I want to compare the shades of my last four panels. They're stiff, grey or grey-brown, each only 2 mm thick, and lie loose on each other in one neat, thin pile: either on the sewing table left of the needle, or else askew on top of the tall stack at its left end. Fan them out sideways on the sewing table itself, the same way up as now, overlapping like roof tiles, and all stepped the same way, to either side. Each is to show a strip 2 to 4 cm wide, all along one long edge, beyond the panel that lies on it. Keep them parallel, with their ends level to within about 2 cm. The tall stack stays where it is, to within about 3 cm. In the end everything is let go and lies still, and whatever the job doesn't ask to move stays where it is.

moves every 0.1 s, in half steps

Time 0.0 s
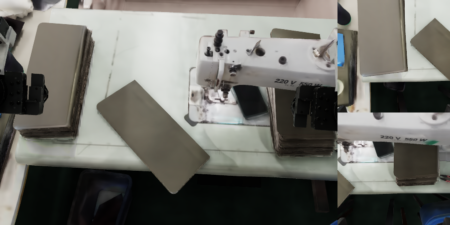C566 R571632308501589546600502494095 L435631318503588547600500492095

R481514499496492502500 L516514505494496497500
R461528499494484501500 L531530511490492494500
R440546499490476503500 L545548516482484492500
R429552495489470504500 L552560520478478489500
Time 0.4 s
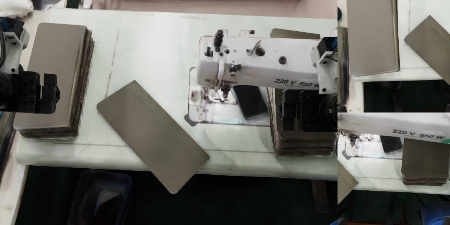C566 R565637309496591541600503502095 L441636319506591542600497492095

R431546494492472502500 L548558521478474489500
R428544494493470504500 L548558521478472489500
R425546493493470504500 L548556521478470489500
R428544494493470504500 L547556520478470489500
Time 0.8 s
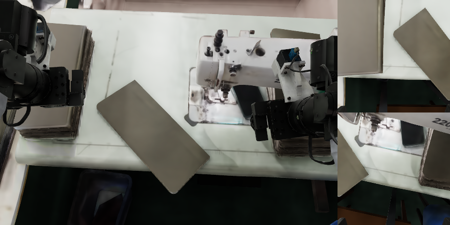C566 R554646308489594534598505518095 L450645323508595532600491502095

R426546495494470506500 L549558519476470490500
R426548497492470507500 L551560518475470488500
R427550496490470508500 L553560517476472490500
R426554497490470508500 L552562515476474490500
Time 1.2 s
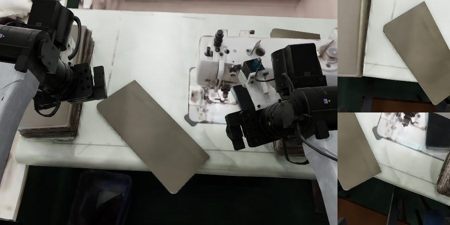C566 R543653308483595528594507532095 L458654326509597522598488514095

R424560498488470507500 L552564515477474487500
R424562498488470507500 L552564512477476487500
R427564499488470507500 L551570513478478489500
R429566500489472508500 L551572513478480489500
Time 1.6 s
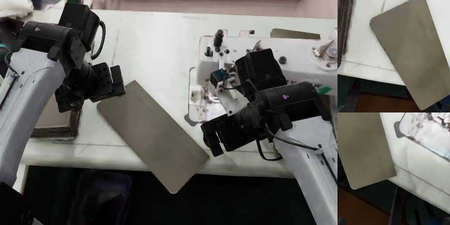C566 R532663308479596519588511545095 L466664330512598513596485524095

R432566501489472508500 L548574513481480490500
R440570503492478507500 L538576511485484493500
R453568505494484506500 L529572507488488495500
R463564504496488505500 L521564505491492496500
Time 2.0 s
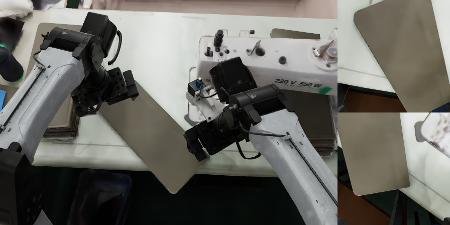C566 R524674308476596513583514553095 L471675332514599508594484531095

R470552507496490505500 L516554505494494497500
R475538504498492505500 L514542504494494497500
R480534502497494504500 L512536500495496498500
R485530497497494504500 L508534498495496498500
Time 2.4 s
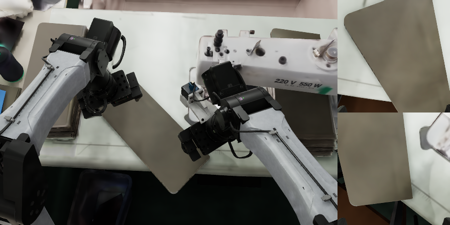C566 R521679311475596513582514555095 L472680334516598509593482532095

R485530494495496503500 L506534494493498499500
R487530493495496503500 L505532493491498500500
R488528491493496504500 L505530493491498500500
R490528490493496504500 L504530491491498500500
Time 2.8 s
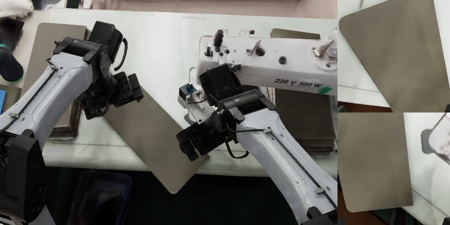C566 R520682312474596513582514556095 L473683335516598509593482532095

R490528490493498504500 L505530488491498500500
R492524489494498501500 L505526488491498500500
R492518489494498501500 L504520486492498502500
R493512488494498501500 L502516487492498502500
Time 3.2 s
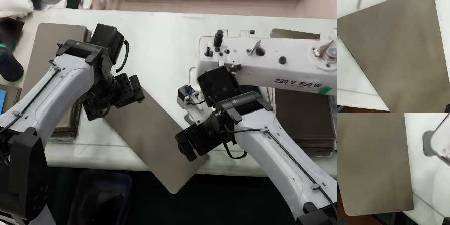C566 R520684312474596514581514556095 L473685335516598509593482532095

R495512487492498502500 L501514486492498502500
R496512484492498502500 L499514485492498502500
R496512484492498502500 L499514485491498500500
R497510486494498501500 L500512487492498502500
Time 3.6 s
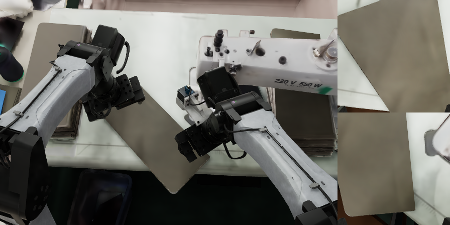C566 R519685312473596512581515556095 L474686334516598508593482533095

R496506489 L500508491494500501500
R498502492 L501504493
R499502494 L499502494
R502500495 L500500496
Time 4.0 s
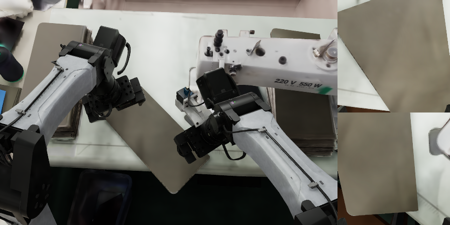C566 R519686311473596511581516557095 L474687334516599507593483533095

R503502496
hold
hold
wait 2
R498520501 L499518498
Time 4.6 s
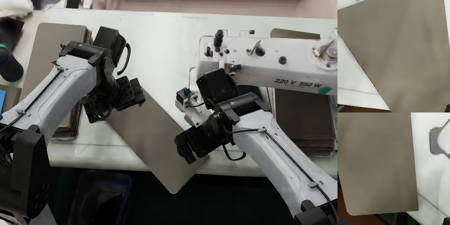C566 R519686310473596511581517557095 L474687333516599506593483533095

R497540499 L496538497
R495558498 L497552499
R491560505 L498554508
R490536515505500502500 L500536516506500499500
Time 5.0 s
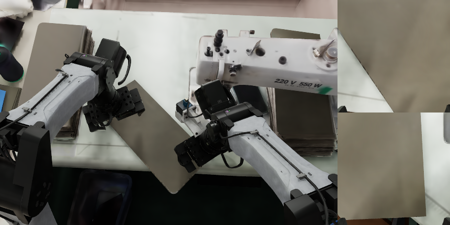C566 R519695307474596506581518556095 L473695330515599503593485534095

R488530520508502502500 L502532520508500498500
R488526520509502504500 L501530518508500498500
R490530515508502502500 L499534514506500499500
R492524511505502502500 L498526513
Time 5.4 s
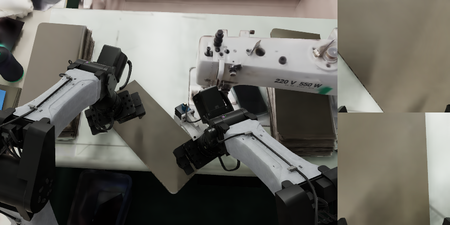C566 R519701307474596507580518557095 L473700330515599503593485534095

R493514515505502502500 L501518515506500499500
R493510517508502502500 L501514515506500499500
R494510515505502502500 L500512513506500499500
R497512511 L500514512
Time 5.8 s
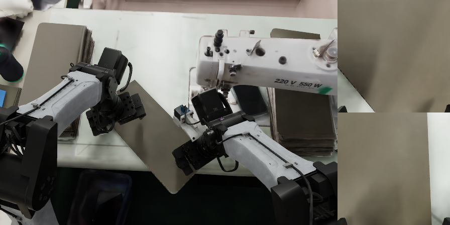C566 R518703308474596508580517557095 L473702331515599505593484534095

R497510511 L499514510
R496510509 L500512512
R496510509 L499512510
R496510509 L499514510
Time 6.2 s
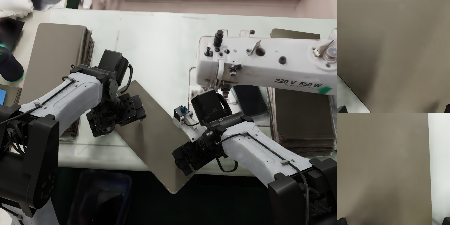C566 R518704308473596509580517557095 L473704331515599505593484534095

R498510508 L499514510
R498514505 L499514510
R499514503 L499510510
R500514500 L498508508
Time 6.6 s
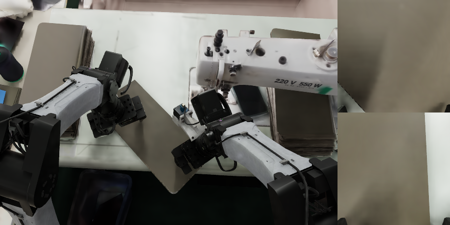C566 R517704310473596511580517557095 L473705331515599505593484534095

R501514497 L498508508
R503514496 L498508508
R502514495 L498508508
R503514494 L498508508
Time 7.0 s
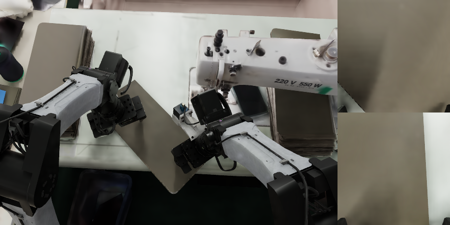C566 R517704310472595512580516557095 L473705331515599505593484534095

R503514494 L498508508
R503514494 L498508508
R498510488 L505506513
R493504483 L510506518
R488504479 L512506523
R487504475 L517504527
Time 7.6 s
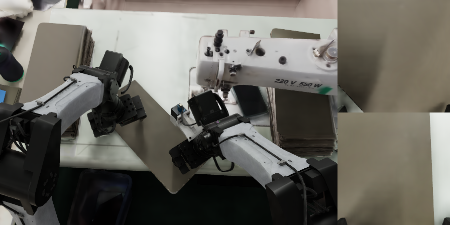C566 R516704310472595512580516558095 L473705331515599504593485534095

R485504472497510499500 L518504533504504498500
R483504468496518500500 L517504536504510498500
R482504467496526500500 L514504538504514498500
R485504469493530499500 L512506534504516498500
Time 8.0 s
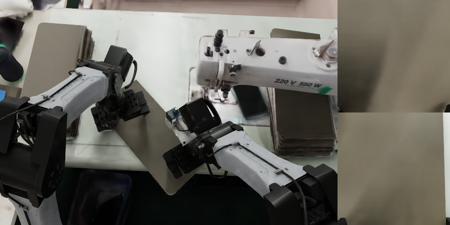C566 R512704307473595515583515554095 L475705335515599503594485532095

R488504470493532499500 L511506533504518498500
R490504474493530499500 L510506531504518498500
R493504474493526499500 L511506528505516497500
R494504476493526499500 L511506528505516497500
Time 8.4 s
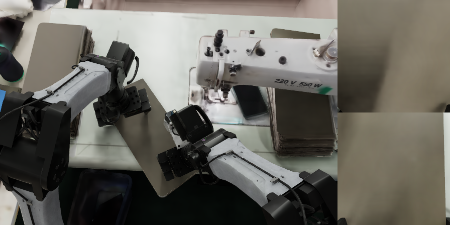C566 R509704306475595519589515544095 L476705337515599502595485526095

R494504476493524499500 L511506528505516497500
R493504474493524499500 L512506530505516497500
R499504478493518499500 L510506526505512497500
R503504480493514499500 L507506521505510497500
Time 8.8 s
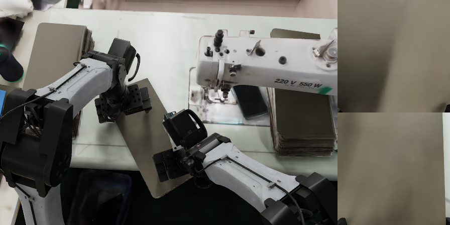C566 R507704305476595521592515536095 L477705339515599502596485522095

R507504483493508499500 L507506517505506497500
R507504483492506498500 L507506517505506497500
R507504483492504498500 L505506518505506497500
R507504480492504498500 L507506517505506497500
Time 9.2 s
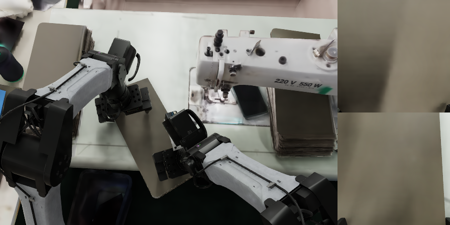C566 R507704305476595521593516534095 L477705339515599502597485520095

R507504480492504498500 L507506517504504498500
R507504480492504498500 L506506515
R507504480492502498500 L504506511
R507504480492502498500 L502506508
